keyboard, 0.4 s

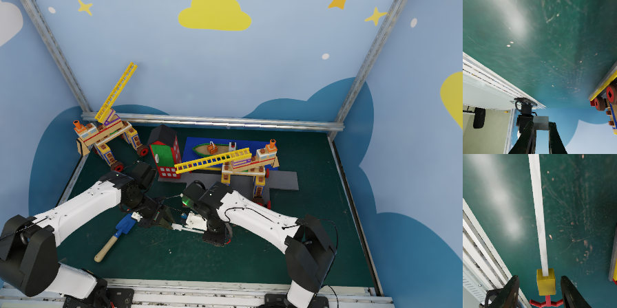R -14 784 289, 3 100 -1, 26 0 97, 42. L -173 785 328, 60 78 -18, 27 2 96, 15. Camera 901, 3 78 62, 100 -3 0

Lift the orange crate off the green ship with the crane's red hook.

R> d5 r47 w6 i6 j5 L> x15
